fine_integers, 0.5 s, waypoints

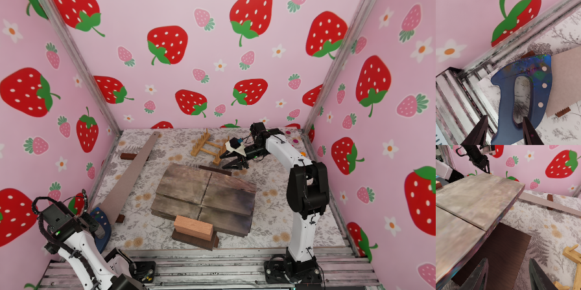R 354 -56 222, -16 93 -34, 98 20 8, 47. L 114 466 125, 29 44 -85, 81 -59 -3, 39. Camera -122 -29 871, 66 0 -75, 0 -100 0
35385,-5581,22235,-12523,-16183,-9715,4746,11351,46591,12492,-24846,-12577,-6894,3867

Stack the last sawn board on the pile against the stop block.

34822,-2574,21560,-12816,-15516,-9104,4628,11361,46639,12513,-24877,-12622,-6856,3914
